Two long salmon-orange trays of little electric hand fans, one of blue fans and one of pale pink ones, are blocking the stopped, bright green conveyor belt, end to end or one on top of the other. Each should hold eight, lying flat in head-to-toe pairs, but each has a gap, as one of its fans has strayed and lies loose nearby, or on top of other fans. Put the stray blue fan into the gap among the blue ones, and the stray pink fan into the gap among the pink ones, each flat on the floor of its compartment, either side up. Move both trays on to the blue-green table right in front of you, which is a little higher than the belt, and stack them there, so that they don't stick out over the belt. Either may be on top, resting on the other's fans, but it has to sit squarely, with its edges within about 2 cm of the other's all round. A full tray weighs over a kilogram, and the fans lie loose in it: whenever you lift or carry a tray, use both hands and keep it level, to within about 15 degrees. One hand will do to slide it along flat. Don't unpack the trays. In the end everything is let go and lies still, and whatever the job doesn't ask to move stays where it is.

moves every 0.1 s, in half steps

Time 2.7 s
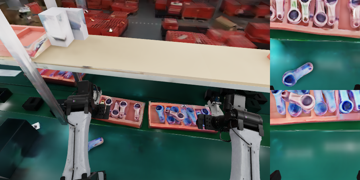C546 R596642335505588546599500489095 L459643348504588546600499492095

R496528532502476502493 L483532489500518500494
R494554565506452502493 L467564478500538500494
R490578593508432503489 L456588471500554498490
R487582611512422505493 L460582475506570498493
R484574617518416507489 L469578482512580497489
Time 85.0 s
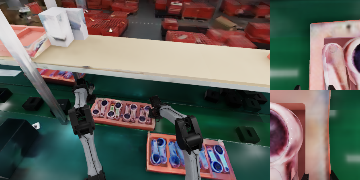C546 R545713392502591541599503489024 L425699411505592540599500488034

R514498499501502492490 L495558492490500501500
R514498499500500494490 L496556494492500501500
R512498499 L496546498494500500500
R512498499 L496542498494500500500
R508498499 L496536498492500501500
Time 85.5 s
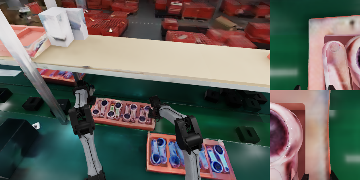C546 R545713392503591541599502488024 L425702410505592539599499488034

R508498499 L496536498492500501500
R508498497 L496536496492500501500
R506498500 L496534498494500500500
R506498500 L496526498
R506498502 L496514500
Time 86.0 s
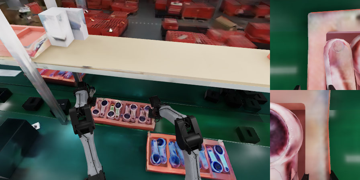C546 R545713392503591541599502488024 L425707410506593536599499488034

R506498500 L498504502
R506498502
R506498502
R506498500
R506498502
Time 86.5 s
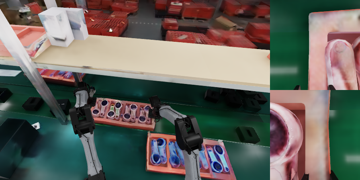C546 R545713392503591541599502488024 L425707410505593536599499488034

R506498500
R506498502 L500502498500500500494
R506498500 L500506498500500500494
R506498502 L500516498
R506498500 L500526496
R506498502 L502534494
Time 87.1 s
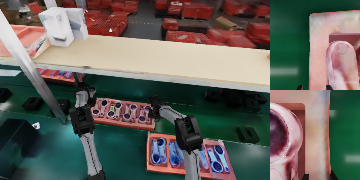C546 R545713392503591541599502488024 L424708410505593537599500488028

R506498502 L502538496
R506498502 L500528496
R506498502 L500522498
R506498500 L508516495498500500511
R506498502 L516514495498500500511
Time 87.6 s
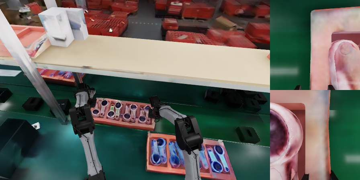C546 R545713392503591541599502488024 L424710410504593537599500488036

R506498500 L518514495498500498507
R506498502 L518520493
R506498502 L514524493
R506498502 L512530493
R506498500 L512532493
R506498502 L510534493496500496487
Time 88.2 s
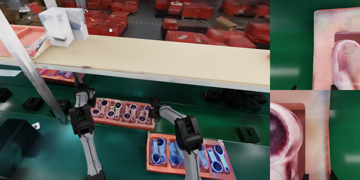C546 R545713392503591542599502488024 L424710410504592538599500488037

R506498502 L506536494496500496487
R506498502 L502534496496500498493
R506498502 L496534496
R506498500 L498534496
R506498500 L498534496
R506498502 L498534496
R506498502 L498534496
R506498502 L498534496
R506498500 L498534496
R506498502 L512514493494500502513
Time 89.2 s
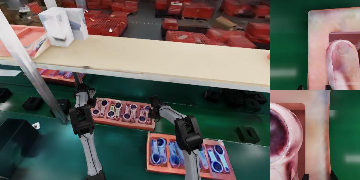C546 R545713392503591542599502488024 L424710410506592538599499488030

R506498500 L525494490494500502513
R506498500 L525496488494498500507
R506498502 L531496488494500498500
R506498502 L531498488494500496500
R506498500 L531498488496502496500
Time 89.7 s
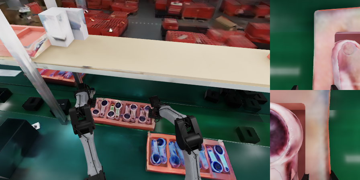C546 R545713392503591542599502488024 L423710410502593538599502489040

R506498500 L519498491496502494495
R506498502 L509498491496502494495
R506498502 L505498492496502494500
R506498500 L504504494496502494495
R506498502 L502510496496500496495
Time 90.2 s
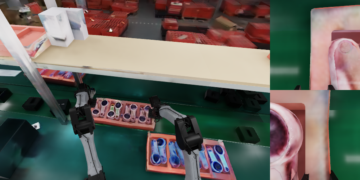C546 R545713392503591542599502488024 L424710410503593537599501488032

R506498502 L502514498
R506498502 L500520500
R506498502 L500526500
R506498500 L500532500
R506498500 L500534500
R506498502 L500532500
R506498502 L500532500
R506498502 L500532500
R506498500 L500534500
R506498502 L500534500
R506498500 L500532500
R506498500 L500532500
R506498502 L500532500
R506498500 L504504498
R506498502 L510476497
R506498502 L508482497498500496504
R506498502 L504490498
R506498500 L500496500
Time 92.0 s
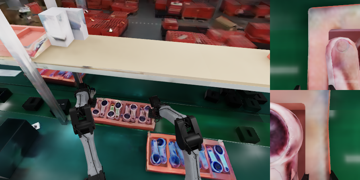C546 R545713392504591542599501488024 L425709409504593536599500488034

R506498502 L500496500
R506498502 L500494502
R506498502 L500492502
R506498502 L500492502
R506498500 L500492502
R506498502 L500492500
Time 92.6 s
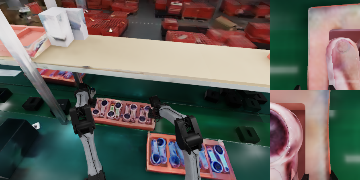C546 R545713392504591542599501488024 L425710409504593535599500488034

R506498502 L500492500
R506498502 L502494500
R506498500 L502494500
R506498500
R506498500
R506498500 L502506500
R506498502 L502512500
R506498500 L500514500
R506498502 L500520500
R506498500 L500526500
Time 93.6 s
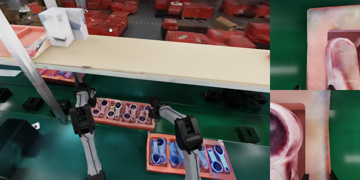C546 R545713392504591542599501488024 L425709410505593536599499488034

R506498502 L502530500
R506498502 L500532498500500500495
R506498502 L502534496498500500495
R506498500 L500530496
R506498500 L498524498
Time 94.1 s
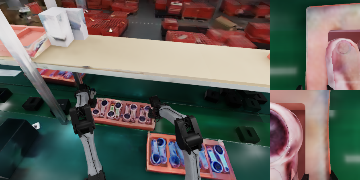C546 R545713392504591542599501488024 L425711410506593536599499488030

R506498500 L498522498
R506498502 L498522498
R506498502 L498522498
R506498500 L498520496
R506498500 L498514496
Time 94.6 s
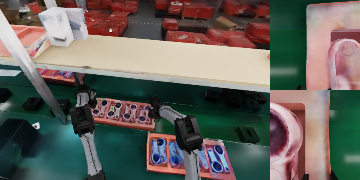C546 R545713392504591542599501488024 L425713410505593536599499488029

R506498500 L500508496
R506498502 L500506496
R506498500 L500506496
R506498500 L500504496
R506498500 L500504496
R506498500 L500506496
R506498502 L500504496
R506498502 L498506496
R506498502 L496506496
R506498502 L496506498498500500471
R506498502 L496506498498500500471
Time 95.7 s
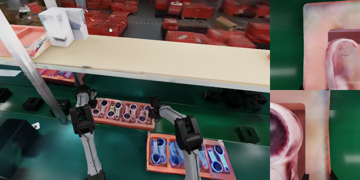C546 R545713392504591542599501488024 L426713410507593536599498487024

R506498502 L494506498498500504478
R506498502 L494506498498500504478
R506498500 L494506498498500504478
R506498500 L492506499
R506498500 L494506498
R506498500 L494504498
R506498502 L496504498
R506498502 L494506498
R506498502 L496506498
R506498502 L496506498
R506498500 L496504500
R504466500 L496472498
R504436500 L496440498
R504406498 L496410496500500502490
R502384498 L496380498
R500370498 L496354502506500502490
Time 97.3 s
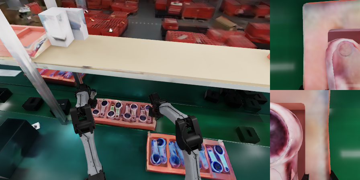C546 R546707390507593536599497489024 L426711408508595530599496487024

R496352504510500505490 L497328510512500503490
R494374506514500507490 L495344514516500505490
R496402504514500507490 L497374508516500503490
R498430500510500505490 L496408502514500503490
R496442502510498505490 L496422504514498503490
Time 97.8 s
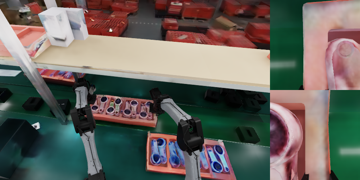C546 R546697390507593535599497488024 L426701408508596528599496487024

R495442508514498505490 L495420508518498503490
R493444514516498507490 L493418512520498503490
R493446514516498507490 L493420514520498503490
R493448514514498507490 L493420514518498505490
R491458515512498507490 L491426513518498505490
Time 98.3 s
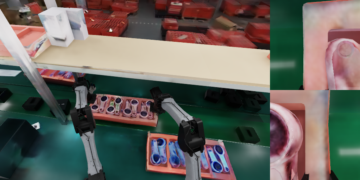C546 R547693389507593537599497488024 L427697408508595530599496486024

R491472515511498507490 L491442511514498505490
R491486513506498506490 L491462509512498503490
R491496511504498506490 L491478509508498503490
R492500507 L493486509506500502490
R494502504 L495490508
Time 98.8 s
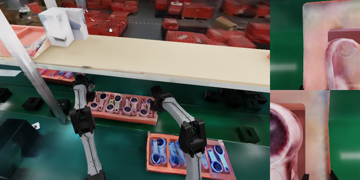C546 R546690391506591541599499488024 L426692409507594534599497487024

R494504502 L497492508
R496504500 L496496506
R496506498 L498500504
R498506496
R498506496
R519504481 L519500487
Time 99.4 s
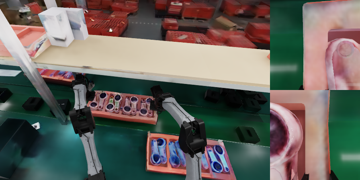C546 R546690392505590542599500488024 L426691409506593535599498487024

R540500465 L540498471
R561498448 L563498454
R579490445 L579494453
R583488450 L585494458506500498490
R558496470 L559500478508500497490
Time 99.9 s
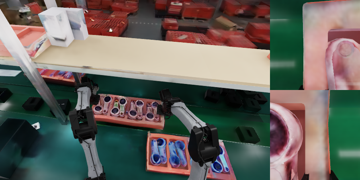C546 R558688381504591541599500489024 L437688398506594533599499488024

R554504468 L555508476506500498490
R556510464 L556514472
R569514449 L571518457
R556508460 L558514470
R556504464 L558508472
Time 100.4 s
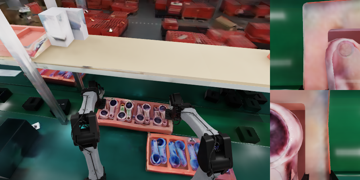C546 R569688373504591541599500489024 L449688390506594534599498488024

R556506464 L558508470
R569514449 L569516455
R553512458 L556516468
R554510460 L556516470
R556512460 L558516468
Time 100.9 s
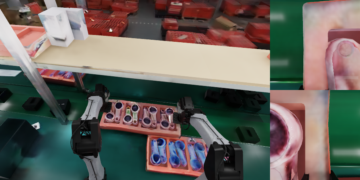C546 R580687366504590543599500489024 L459687383506593536599498488024

R567518448 L569520453
R551516459 L554518464
R552514461 L554516466
R553516458 L556518464
R567522446494500504490 L569522451
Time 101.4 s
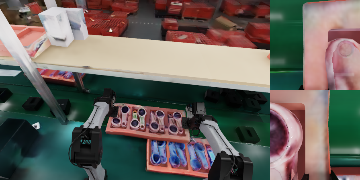C546 R592686357505590543599500489024 L471687374506593536599498488024

R549520457494500504490 L552522465
R549518459494500504490 L552520465
R551520457494500504490 L554520460500500502490
R565524446494498504490 L567522450
R547522457494500504490 L550522463
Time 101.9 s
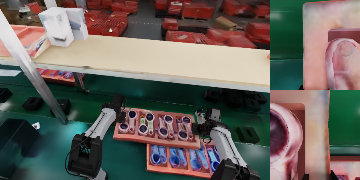C546 R604686348505590544599500489024 L484687365506593536599498488024

R545522457494500504490 L548520463
R549524457494498506490 L550520461
R563526448494498506490 L565520448
R545524459494498506490 L548520461
R543524457492498507490 L543520459
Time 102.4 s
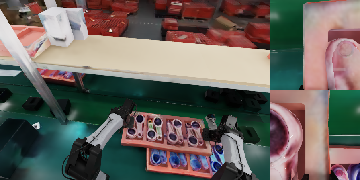C546 R616685340506590544599499489024 L495687357507593537599497488024

R545526457493498509490 L547520455498498506490
R561526446494498506490 L560518444
R541526459495498508490 L541520457498496504490
R542524463495496508490 L541520455498496504490
R546524465495496508490 L547518451498496504490
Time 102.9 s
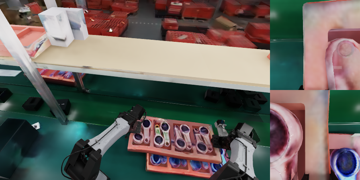C546 R626686331506590543599499488024 L506687349507593536599497487024

R563522458494496506490 L560516444498496506490
R548520473496494506490 L543518459500494504490
R548518475497494508490 L544516461500494504490
R554518470497496508490 L553516458500496506490
R570518461499496508490 L567514452500496506490
